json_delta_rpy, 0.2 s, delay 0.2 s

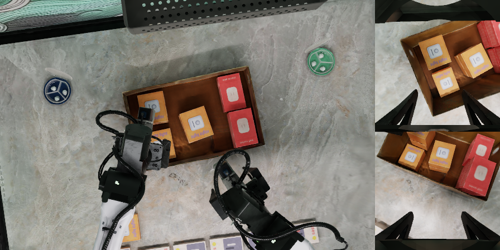R 301 -58 116, 47 24 -85, 46 -89 0, 90. L 431 131 115, 37 -18 -91, -30 -95 7, 83. Camera 406 35 1273, 4 -1 -100, -14 -99 0

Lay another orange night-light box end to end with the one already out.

{"right": {"grip": 0.98}, "left": {"position": {"x": 17.5, "y": -6.5, "z": -3.2}, "rotation": {"roll": 0.1, "pitch": -0.9, "yaw": 4.0}, "grip": 0.91}}
